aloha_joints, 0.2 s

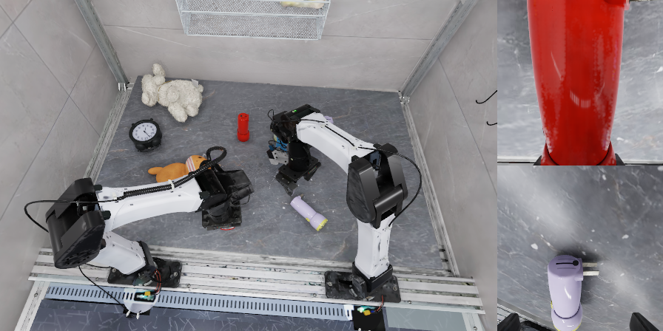R joints 34 116 95 -85 -2 -15, 264 -124 84, -25 -13 -96, 73 -68 -9, 78. L joints -57 85 55 -55 1 -67, 139 81 64, 1 -10 -99, 16 -98 10, 45. Camera -113 8 840, 50 3 -87, 6 -100 1
[-0.996, 1.489, 0.957, -0.959, 0.024, -1.169, 0.48, 0.587, 2.027, 1.653, -1.475, -0.027, -0.262, 0.84]

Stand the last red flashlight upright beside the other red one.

[-1.041, 1.686, 1.148, -1.143, -0.081, -1.141, 0.00, 0.587, 2.027, 1.653, -1.475, -0.027, -0.262, 0.85]
